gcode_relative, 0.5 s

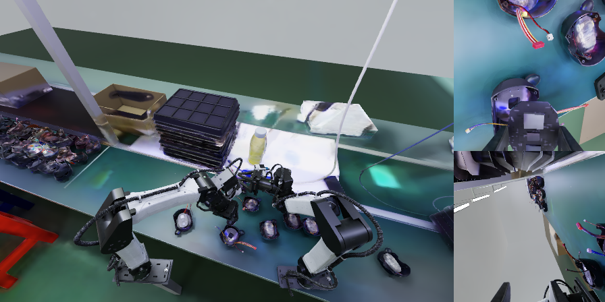R 332 -56 176, 33 94 -7, -19 -1 -98, 32. L 174 -24 130, -9 -44 -89, -44 -79 43, 40. Camera -118 -3 831, 68 1 -73, 4 -100 2

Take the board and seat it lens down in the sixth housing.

T1 G91 G1 X0.0 Y0.0 Z0.0 A0.0 B-0.1 C0.1 S31.6
T2 G91 G1 X-21.2 Y-7.2 Z-7.4 A11.9 B-2.4 C-4.0 S29.7
